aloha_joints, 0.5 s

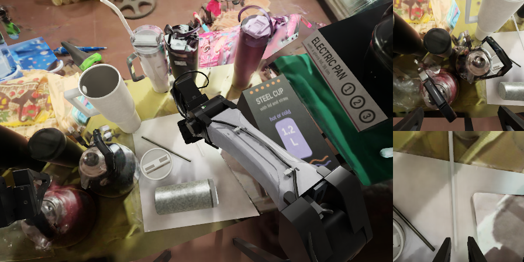R joints 24 117 92 -46 5 9, 429 -49 84, 32 5 -95, 24 -97 3, 22. L joints 13 77 99 -84 6 11, 279 279 323, 48 2 -88, 1 -100 -1, 92. Camera 179 -19 680, 38 -4 -92, -16 -99 -2
[0.222, 1.343, 1.736, -1.460, 0.100, 0.187, 1.00, 0.427, 2.038, 1.606, -0.801, 0.094, 0.158, 0.24]

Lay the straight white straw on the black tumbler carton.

[0.222, 1.343, 1.736, -1.460, 0.100, 0.187, 1.00, 0.428, 2.055, 1.611, -0.791, 0.077, 0.150, 0.23]
